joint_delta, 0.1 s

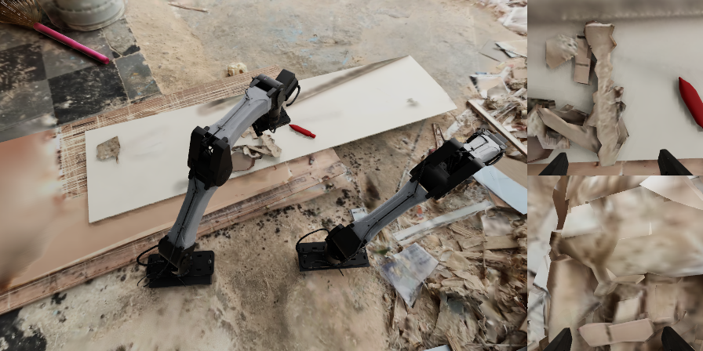R joints -62 147 122 -62 -4 -52, 243 -668 -23, 8 -1 -100, -19 -98 -1, 71. L joints -39 138 135 -76 -10 -60, 418 -65 107, 26 2 -97, 36 -93 8, 72. Camera -180 -20 891, 47 -2 -88, -6 -100 -1

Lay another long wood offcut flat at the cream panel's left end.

R496497492505495488501 L500500500500500500499
